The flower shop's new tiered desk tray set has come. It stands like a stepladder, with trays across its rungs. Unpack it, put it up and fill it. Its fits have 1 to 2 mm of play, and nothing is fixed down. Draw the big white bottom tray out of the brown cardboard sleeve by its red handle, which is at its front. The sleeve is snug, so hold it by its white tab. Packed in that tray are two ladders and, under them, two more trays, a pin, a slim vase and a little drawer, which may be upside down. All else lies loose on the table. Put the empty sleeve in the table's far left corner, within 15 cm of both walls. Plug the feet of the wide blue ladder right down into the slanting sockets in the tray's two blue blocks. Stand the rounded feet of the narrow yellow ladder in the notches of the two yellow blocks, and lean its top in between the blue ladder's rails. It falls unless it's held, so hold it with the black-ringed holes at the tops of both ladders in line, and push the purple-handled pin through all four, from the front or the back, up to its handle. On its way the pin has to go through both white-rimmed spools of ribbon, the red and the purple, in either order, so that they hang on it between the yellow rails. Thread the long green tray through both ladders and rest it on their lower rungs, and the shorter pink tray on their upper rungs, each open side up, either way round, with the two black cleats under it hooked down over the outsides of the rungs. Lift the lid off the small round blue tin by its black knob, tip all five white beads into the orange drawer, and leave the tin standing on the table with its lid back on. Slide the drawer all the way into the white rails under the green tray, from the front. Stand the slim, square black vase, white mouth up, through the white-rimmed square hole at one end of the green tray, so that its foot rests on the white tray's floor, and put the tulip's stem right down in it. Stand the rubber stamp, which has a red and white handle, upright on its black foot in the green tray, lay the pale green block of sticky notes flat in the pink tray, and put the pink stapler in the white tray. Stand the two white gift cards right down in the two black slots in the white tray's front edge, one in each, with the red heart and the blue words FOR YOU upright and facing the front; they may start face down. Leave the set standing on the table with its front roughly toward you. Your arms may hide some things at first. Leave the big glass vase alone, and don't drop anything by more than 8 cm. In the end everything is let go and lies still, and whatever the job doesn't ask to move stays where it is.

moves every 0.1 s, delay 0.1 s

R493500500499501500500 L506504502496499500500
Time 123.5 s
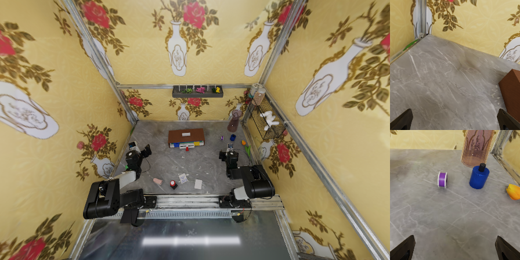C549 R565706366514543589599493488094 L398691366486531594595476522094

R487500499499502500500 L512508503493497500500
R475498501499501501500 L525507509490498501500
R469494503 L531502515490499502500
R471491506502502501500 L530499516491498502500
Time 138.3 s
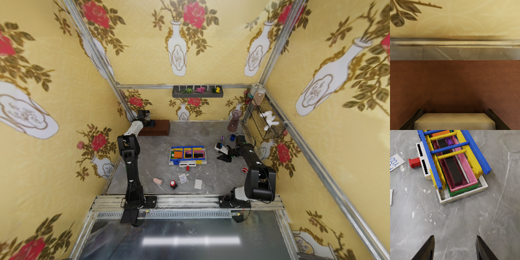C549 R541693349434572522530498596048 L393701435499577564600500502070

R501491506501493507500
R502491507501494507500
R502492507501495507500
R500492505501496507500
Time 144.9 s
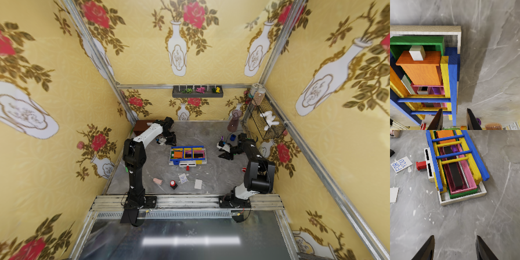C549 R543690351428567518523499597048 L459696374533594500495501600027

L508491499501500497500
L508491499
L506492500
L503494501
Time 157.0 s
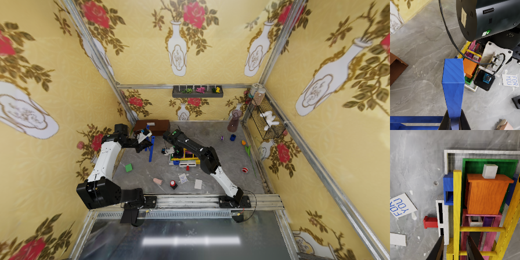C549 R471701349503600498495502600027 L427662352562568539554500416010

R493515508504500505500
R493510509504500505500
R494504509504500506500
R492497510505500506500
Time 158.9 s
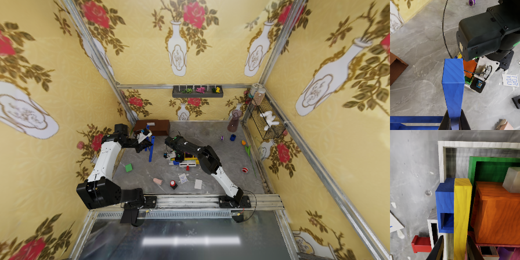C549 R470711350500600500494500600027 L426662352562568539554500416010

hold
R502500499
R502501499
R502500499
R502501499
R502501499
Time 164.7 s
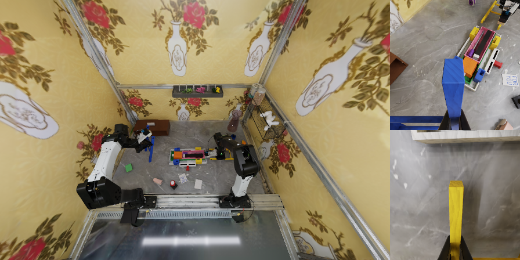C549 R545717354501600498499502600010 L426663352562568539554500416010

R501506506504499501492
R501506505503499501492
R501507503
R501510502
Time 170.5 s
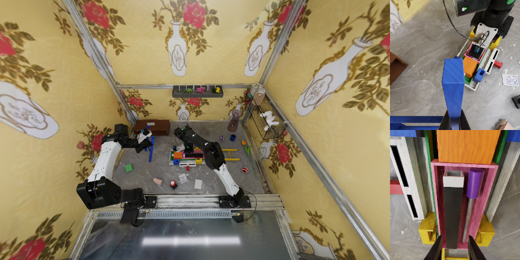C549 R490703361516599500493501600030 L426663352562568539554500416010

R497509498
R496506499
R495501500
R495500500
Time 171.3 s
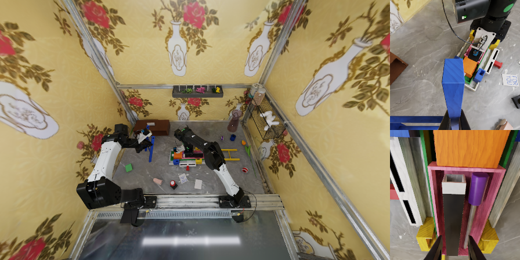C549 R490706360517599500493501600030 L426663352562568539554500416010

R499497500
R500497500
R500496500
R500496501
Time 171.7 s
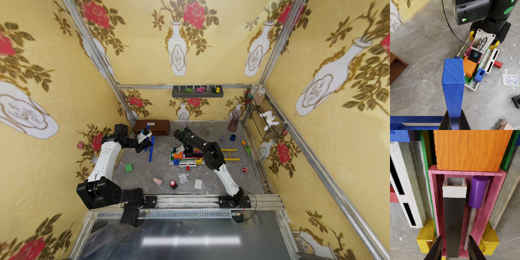C549 R490706360516599501494500600030 L426663352562568539554500416010

R500496501
R500496500
R500496500
R500496500
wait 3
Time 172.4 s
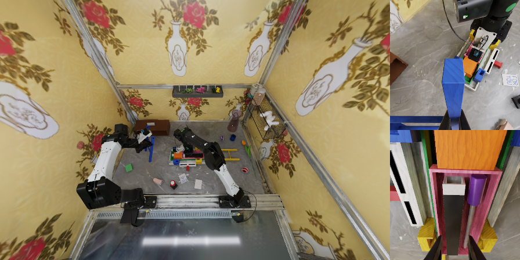C549 R489705360516599502494499600030 L426663352562568539554500416010

hold
R500506501
R499510502500501501500
R499514501
R499515501
R498512501
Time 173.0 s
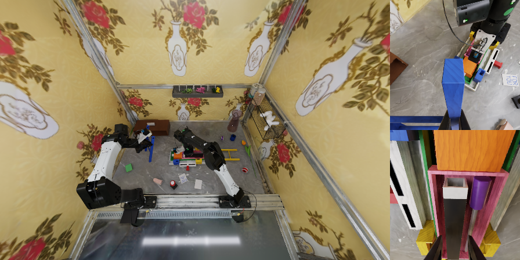C549 R490709360517599501494500600030 L426663352562568539554500416010

R498508502
R498507502501501501500
R499507501
R499508501
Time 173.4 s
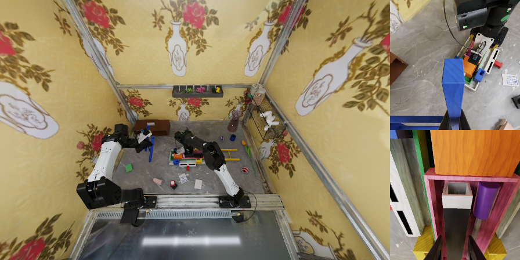C549 R490711360516599501494500600030 L426663352562568539554500416010

R500507500500501500500
R499503501
R498501502
R498501502
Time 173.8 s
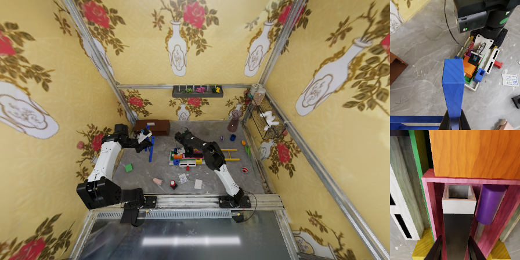C549 R490712359517599501495500600030 L426663352562568539554500416010

R498501502
R498501502
R498501502
R499501501
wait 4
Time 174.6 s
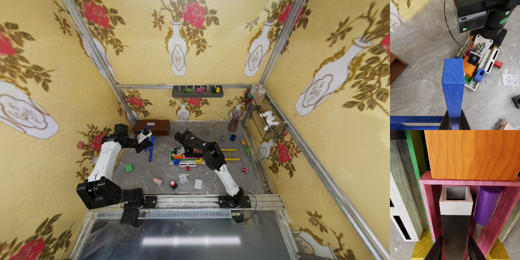C549 R490712360516599501495500600030 L426663352562568539554500416010

R500501500499500500470
R500501500499500500470
R500501500500500500479
R500501500500500500480
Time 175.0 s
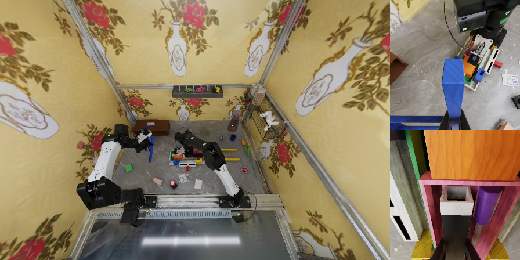C549 R490712360516599502495499600022 L426663352562568539554500416010

R500501500500500500480
R501493499501500501490
R502485498502500502490
R503474497502500503490
R503463497503500503490
R500461498503500504490
R497463501503499504490
R501472506503501507490
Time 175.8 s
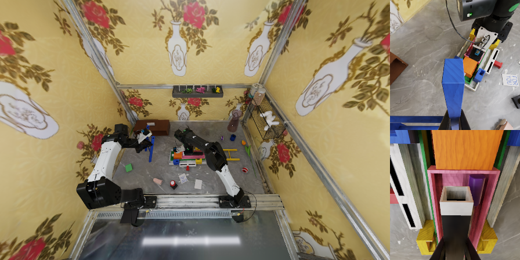C549 R489703361512599506495495600022 L426663352562568539554500416010

R506479510502502509490
R510482514502503514490
R513483522503504518490
R514482527505504522490
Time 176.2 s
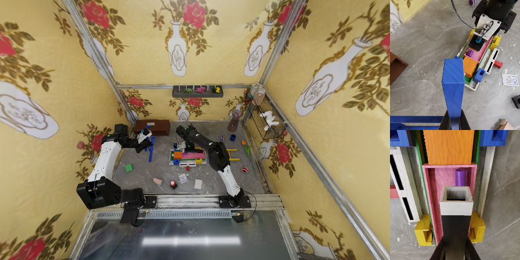C549 R493698366501600508501492600022 L426663352562568539554500416010

R511480531507504525490
R509480532508503528490
R507480534509503530490
R506482534509503531490
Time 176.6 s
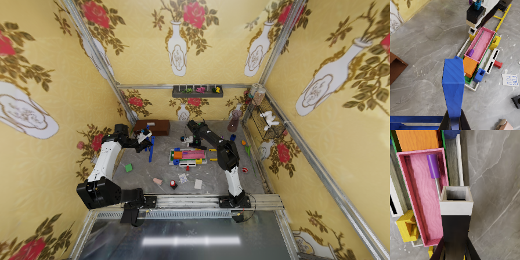C549 R500694373483598513511489599022 L426663352562568539554500416010

R504483534510502531490
R503483532511502531490
R502483532512502531490
R503481531512502532490
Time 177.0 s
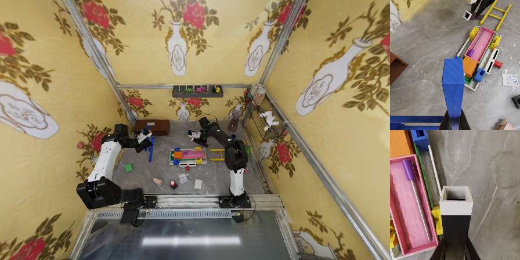C549 R507694383458588521524488596021 L426663352562568539554500416010

R503479532513502532490
R504478532513502533490
R505477532513502533490
R506475531514502533490
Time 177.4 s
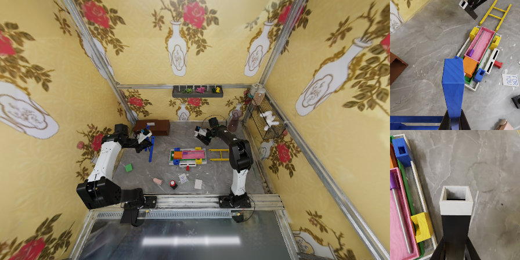C549 R513693392438572531534489593021 L426663352562568539554500416010

R507475531514502533490
R508476530514502532490
R509476530513502532490
R512482528512501531490
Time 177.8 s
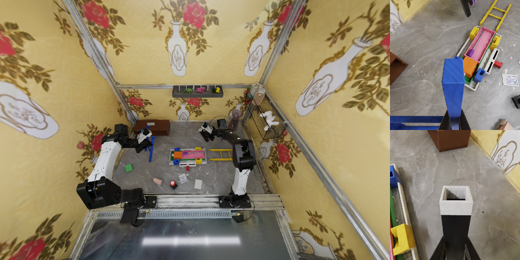C549 R518689400426552542543490590021 L426663352562568539554500416010

R514489526510501530490
R515495522509500527490
R514495519509500524490
R509497514509498519490
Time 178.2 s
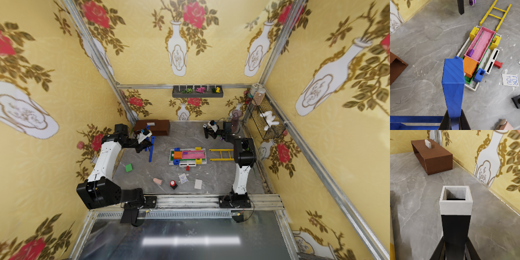C549 R524691409418528549551499586021 L426663352562568539554500416010

R506500509508498514490
R502505503507497509490
R500509499505497506490
R500511497504497504490
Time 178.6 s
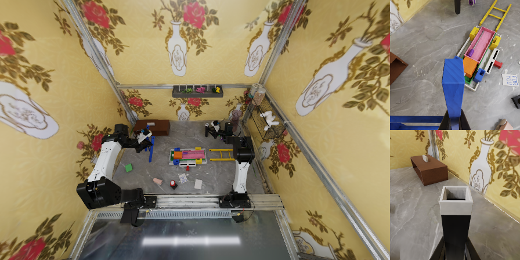C549 R525692411416520550551500586021 L426663352562568539554500416010

R500512497503498502490
R501512497502498502490
R501512497502498501490
R501514497
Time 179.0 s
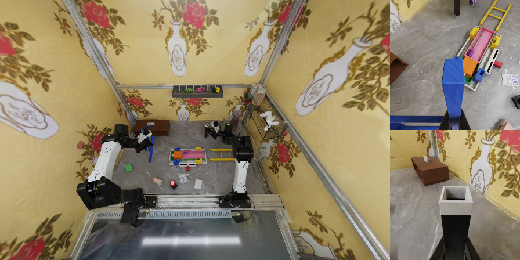C549 R525694411415518550550500586022 L426663352562568539554500416010

R501515497
R501514496
R501511496
R501508496
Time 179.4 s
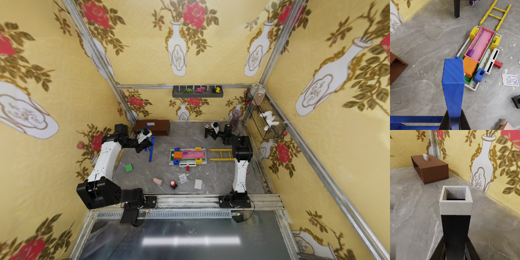C549 R525697411415519549550501586022 L426663352562568539554500416010

R501506497
R501506496
R501507496
R501506497
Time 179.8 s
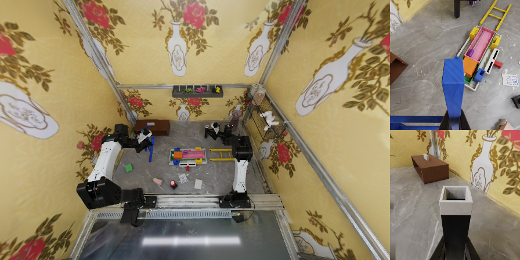C549 R525697410415518549550500587022 L426663352562568539554500416010

R501503498
hold
hold
hold
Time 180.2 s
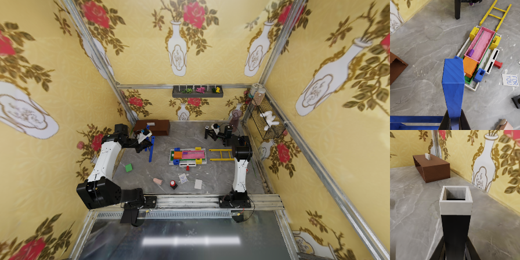C549 R525698410414517548549499587022 L426663352562568539554500416010

hold
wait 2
R501500500499501500524
R501500500499501500524
R500499501499500500520
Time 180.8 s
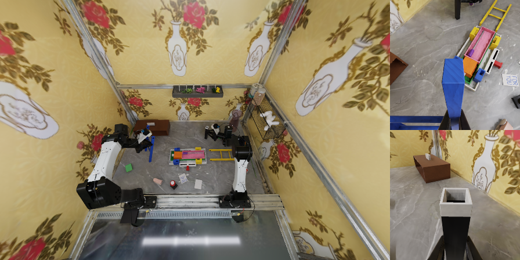C549 R525698410414517548549499587044 L426663352562568539554500416010

R501499501
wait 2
R507498496
R514496491
R521494488
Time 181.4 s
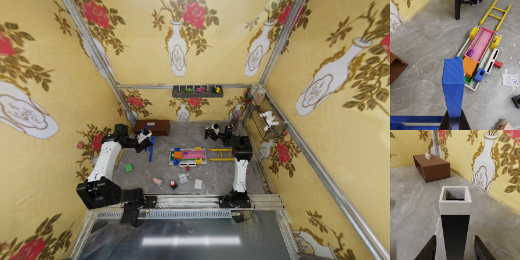C549 R527699409414517549549501587044 L426663352562568539554500416010

R523491485
R514487489503499500500
R504487492503498500500
R492486494501497498500
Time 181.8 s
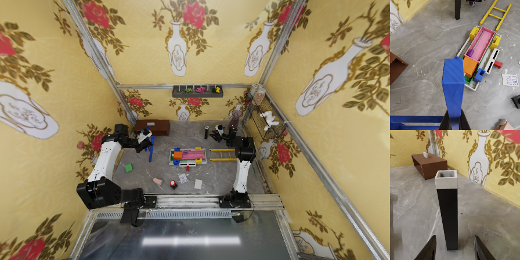C549 R534699407415518550551502586044 L426663352562568539554500416010

R487485495500496495500
R480469497501495492540
R473453501504494490540
R469444501506494488530
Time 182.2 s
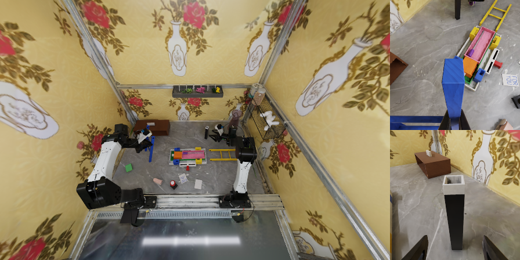C549 R530694406414522546548501588083 L426663352562568539554500416010

R468445497506494486511
R468461489503495485505
R468475483500495485500
R467491475497494484500
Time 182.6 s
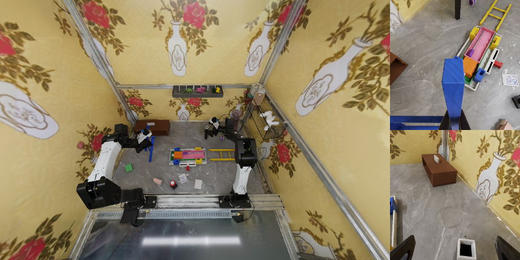C549 R520677405414529542540489591093 L426663352562568539554500416010

R467498471496493483500
R477499477497495487500
R478503475498494487500
R477506474498494487500
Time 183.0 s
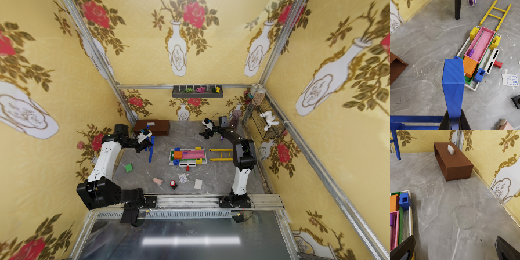C549 R510680397416543532531490595093 L426663352562568539554500416010

R474507473499493487500
R471508470499492488500
R472510470499492488500
R476512472499492489500
